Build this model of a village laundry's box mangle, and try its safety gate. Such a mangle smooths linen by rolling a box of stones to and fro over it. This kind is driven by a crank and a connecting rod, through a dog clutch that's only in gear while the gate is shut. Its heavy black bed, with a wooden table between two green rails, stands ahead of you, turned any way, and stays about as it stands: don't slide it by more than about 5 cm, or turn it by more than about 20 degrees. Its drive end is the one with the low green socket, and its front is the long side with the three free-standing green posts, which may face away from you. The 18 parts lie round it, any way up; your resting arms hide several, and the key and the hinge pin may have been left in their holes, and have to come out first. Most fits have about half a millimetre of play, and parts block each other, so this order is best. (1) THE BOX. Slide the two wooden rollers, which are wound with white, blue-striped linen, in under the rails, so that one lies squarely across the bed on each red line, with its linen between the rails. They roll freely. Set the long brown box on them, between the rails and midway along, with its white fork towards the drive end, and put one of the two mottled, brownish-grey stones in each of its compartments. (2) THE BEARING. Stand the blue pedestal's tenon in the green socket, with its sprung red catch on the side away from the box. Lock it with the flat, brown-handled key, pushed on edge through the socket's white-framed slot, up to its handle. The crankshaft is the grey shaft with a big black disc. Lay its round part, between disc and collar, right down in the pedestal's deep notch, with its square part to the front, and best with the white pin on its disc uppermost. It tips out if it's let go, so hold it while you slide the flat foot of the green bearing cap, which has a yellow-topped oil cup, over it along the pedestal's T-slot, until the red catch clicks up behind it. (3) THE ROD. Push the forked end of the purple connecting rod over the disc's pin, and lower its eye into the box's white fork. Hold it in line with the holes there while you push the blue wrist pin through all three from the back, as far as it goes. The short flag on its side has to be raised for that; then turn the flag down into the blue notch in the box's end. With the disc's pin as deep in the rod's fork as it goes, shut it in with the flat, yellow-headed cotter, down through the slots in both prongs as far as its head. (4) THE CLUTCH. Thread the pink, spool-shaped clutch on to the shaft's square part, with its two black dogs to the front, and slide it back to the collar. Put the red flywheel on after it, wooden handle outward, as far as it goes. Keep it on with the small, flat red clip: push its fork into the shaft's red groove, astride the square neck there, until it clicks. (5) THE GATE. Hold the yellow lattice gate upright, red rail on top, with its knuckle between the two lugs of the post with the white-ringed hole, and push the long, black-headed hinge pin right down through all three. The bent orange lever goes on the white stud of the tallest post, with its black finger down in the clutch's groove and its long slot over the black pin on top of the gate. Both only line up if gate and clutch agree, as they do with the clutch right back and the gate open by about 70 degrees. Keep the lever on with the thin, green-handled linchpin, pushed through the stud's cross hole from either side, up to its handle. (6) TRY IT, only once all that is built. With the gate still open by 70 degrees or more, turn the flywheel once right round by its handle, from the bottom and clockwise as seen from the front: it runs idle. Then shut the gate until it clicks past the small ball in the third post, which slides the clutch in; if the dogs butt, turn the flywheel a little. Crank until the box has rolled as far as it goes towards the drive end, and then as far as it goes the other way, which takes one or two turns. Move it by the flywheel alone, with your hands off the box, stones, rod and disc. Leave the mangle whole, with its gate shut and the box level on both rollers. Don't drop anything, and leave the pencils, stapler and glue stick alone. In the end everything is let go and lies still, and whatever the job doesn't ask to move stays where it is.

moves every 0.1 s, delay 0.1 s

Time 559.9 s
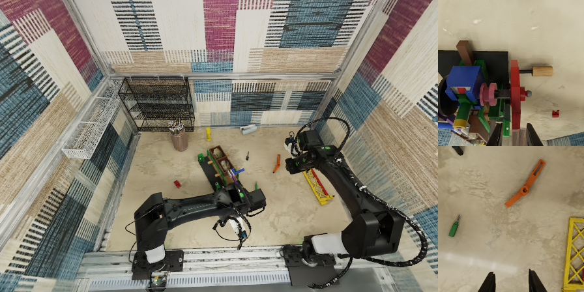C551 R581677363494593537596496527032 L505689323485592535412503453023

L502502501
L502502501
L501502501
L501502501
L501502500
L501502500
R500500500500500500507 L495498508499493496500
R500500500500500500507 L489494516499486492500
L483490522499481489500
L479485526500478487500
L477481523500478486500
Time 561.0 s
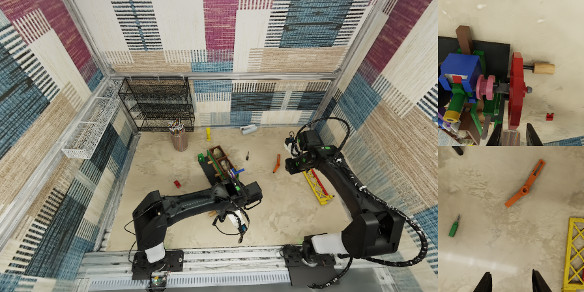C551 R581677363494593537596496527038 L502689327485594532419507442023

L477481521500479486500
L476483519501479487500
L475484518501479487500
R490500508504499500500 L474484517501479487500
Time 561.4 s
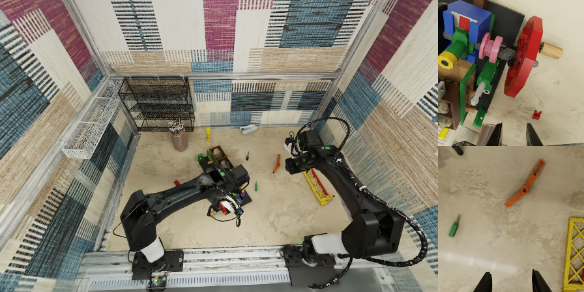C551 R581677363494593537596496527038 L494683336490595530437517424023

R481499517507498500500 L473484517501478487500
R469500523509497500500 L474486514501480488500
R461503526510497500500 L476487512502482488500
R464503524510498500500 L480489508502485490500
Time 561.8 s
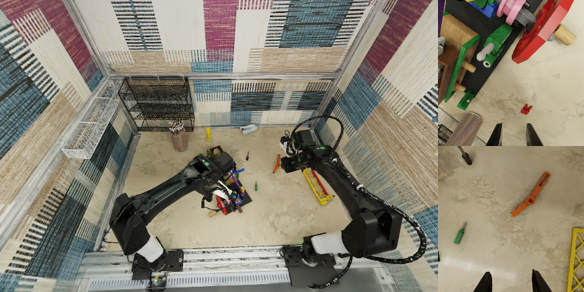C551 R573677367492591542595494532038 L486678341494595529457524413023

R464501522510498501500 L481490507502486490500
R463501520510499502500 L481490507502486491500
R461503518509498502500 L481490507502485491500
R458504516508498503500 L480489507502485490500
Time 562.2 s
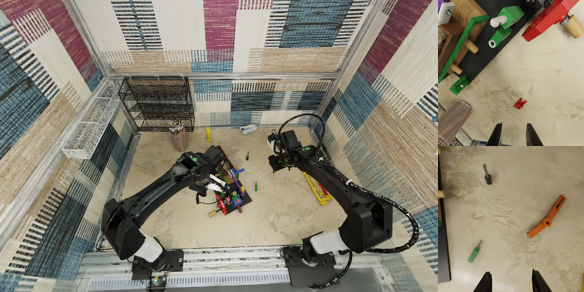C551 R561678372489587548593492537038 L479675344497595530472528408023

R457504514508498503500 L480489507503485490500
R458503513508498503500 L479488506503485490500
R456502512509498504500 L479489505503485490500
R456501511509498504500 L480489505504485490500
